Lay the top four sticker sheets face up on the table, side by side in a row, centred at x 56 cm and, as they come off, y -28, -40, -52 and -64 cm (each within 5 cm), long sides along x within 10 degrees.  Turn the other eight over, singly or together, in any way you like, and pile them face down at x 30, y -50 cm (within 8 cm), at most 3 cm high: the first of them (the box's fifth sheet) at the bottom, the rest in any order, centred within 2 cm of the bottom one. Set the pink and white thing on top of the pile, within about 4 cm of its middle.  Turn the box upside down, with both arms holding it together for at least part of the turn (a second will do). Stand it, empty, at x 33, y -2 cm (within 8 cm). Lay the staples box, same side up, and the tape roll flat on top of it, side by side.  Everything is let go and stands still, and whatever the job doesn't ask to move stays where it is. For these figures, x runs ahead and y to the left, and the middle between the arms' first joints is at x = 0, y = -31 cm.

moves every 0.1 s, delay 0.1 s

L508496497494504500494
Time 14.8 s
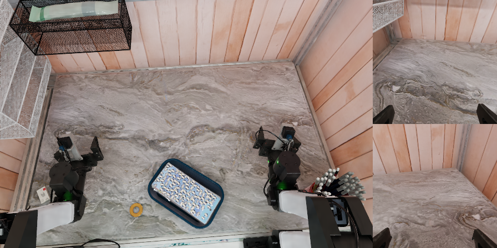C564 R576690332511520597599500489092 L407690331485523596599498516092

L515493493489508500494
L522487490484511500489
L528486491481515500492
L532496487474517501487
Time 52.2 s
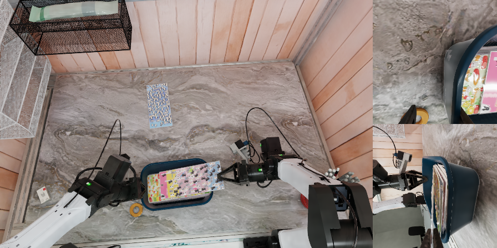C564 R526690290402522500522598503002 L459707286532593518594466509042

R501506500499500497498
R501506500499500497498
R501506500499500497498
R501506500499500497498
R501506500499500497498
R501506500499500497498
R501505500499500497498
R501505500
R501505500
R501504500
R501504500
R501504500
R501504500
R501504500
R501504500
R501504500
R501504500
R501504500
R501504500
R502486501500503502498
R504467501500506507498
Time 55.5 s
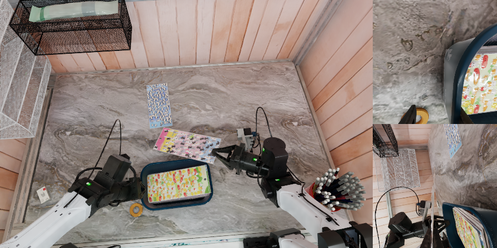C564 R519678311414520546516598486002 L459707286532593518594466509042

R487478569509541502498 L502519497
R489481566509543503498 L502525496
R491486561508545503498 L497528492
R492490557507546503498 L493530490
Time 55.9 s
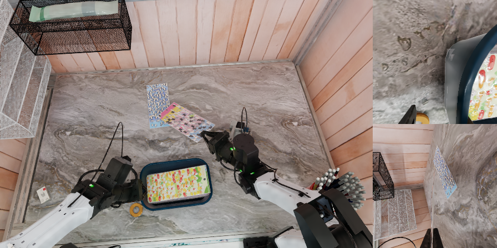C564 R510683330441528576518596479002 L460711285533593518593465509042

R493492555506547504498 L493523492
R495494552505548505498 L493517493
R497504545503543505498 L491515492498500504500
R499513537500538504498 L490514492497500504500
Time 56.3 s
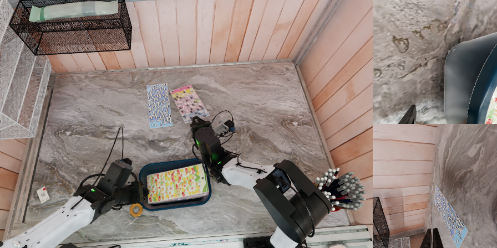C564 R504687349484528595513596474002 L461714285536591521592462508043

R502524524498526504498 L490515491496500504500
R502530515496515505498 L490515490496500505500
R500520505497505505498 L490515489496500505500
R494507503499500506498 L490515489496500505500
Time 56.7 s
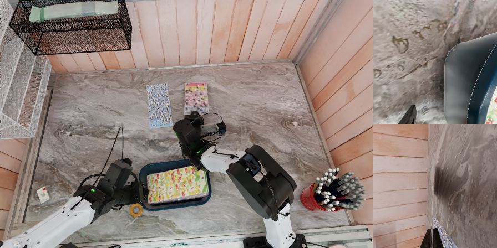C564 R505695359513529595506595470002 L461714285536591521592462508043

R493508500498497504521 L490515490496500505500
R492511501498496504521 L490515490496500505500
R491513501499495504538 L490515490496500505500
R489510502500495505524 L490515489496500505500
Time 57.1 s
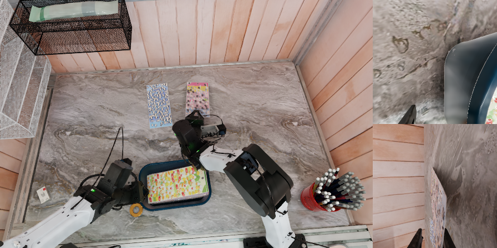C564 R506698359516531594505595468027 L461714285536591521592462508043

R488506503501495506535 L490515489496500505500
R489504504502495507523 L490515490496500505500
R489503504503495507535 L490515490496500505500
R488503504503495507524 L490515490496500505500
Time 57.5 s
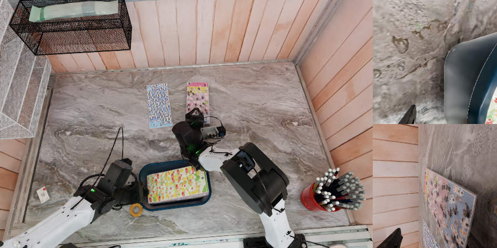C564 R507702359516533593507594466073 L461714285536591521592462508043

R487501504503495507512 L490515490496500505500
R488500503502495507500 L490515490496500505500
R487500490498494507500 L490515490496500505500
R485501476494494507500 L490515490496500505500
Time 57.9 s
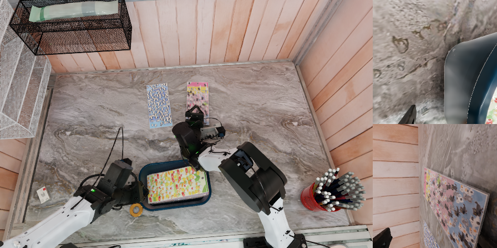C564 R506703359517531594506594467090 L461714285536591521592462508043

R485502465491494507500 L490515490496500505500
R483502456489492506500 L490515489496500505500
R485502468491493506500 L490515489496500505500
R488501482494494506500 L490515489496500505500
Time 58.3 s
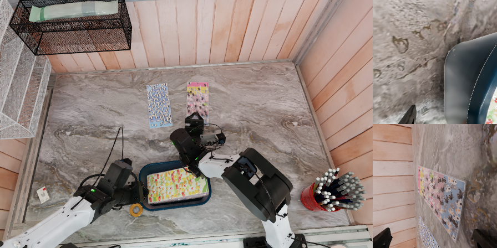C564 R506703350516537592505592462090 L461714285536591521592462508043

R490473488496494506500 L495503496496500505500
R490446485497493506500 L500492502496500505500
R491434477497485507500 L496481504497500504500
R491433471498477508500 L491476503498500503500
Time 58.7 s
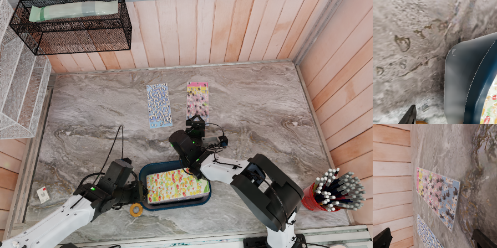C564 R507696346516540590506591459090 L461712286534592519593463509043

R495458464496464506500 L490484499498500502500
R498481460494455503500 L492490498
R497493460494447502500 L497497499
R491489461496442504500 L499498501
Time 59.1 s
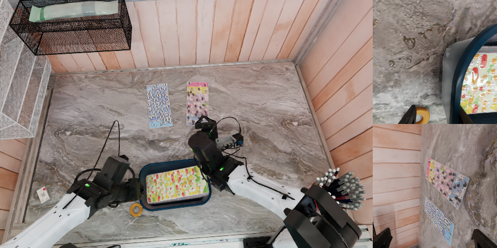C564 R514684334494545589514589456090 L458708285532593518593466511043

R483484459499437505500 L500497504
R480483454499434505500 L501497504
R480489448499432503500 L501497505
R482493443498430501500 L501497505
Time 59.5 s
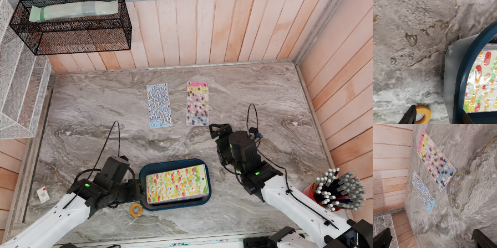C564 R521683325458552574533585460090 L458708285532593517593466511043

R484496439498431500500 L501497504
R485492440498432501500 L501497505
R486490443499435502500 L501497504
R490493443499438503500 L501497504
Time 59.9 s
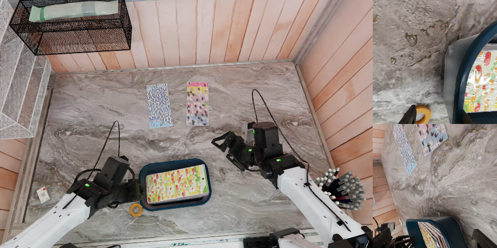C564 R527685312432563538558578476090 L458708285532593517593466511043

R494495442498441503500 L501497505
R498495442498443503500 L501497504
R494500449498451505500 L501497504
R490506455499458507500 L501497504
